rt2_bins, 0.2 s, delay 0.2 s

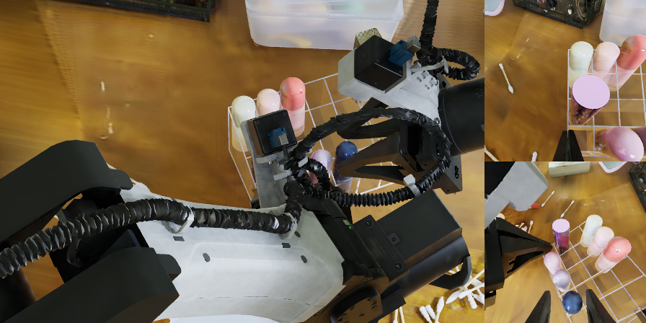R 423 -32 82, -15 82 -55, 99 17 -1, 35. L 373 37 45, 68 49 -55, 58 -82 -1, 1. Camera -14 -44 765, 50 13 -86, 25 -97 0

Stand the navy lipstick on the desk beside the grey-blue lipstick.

0 128 128 125 128 129 128 159 128 128 128 128 128 128 255
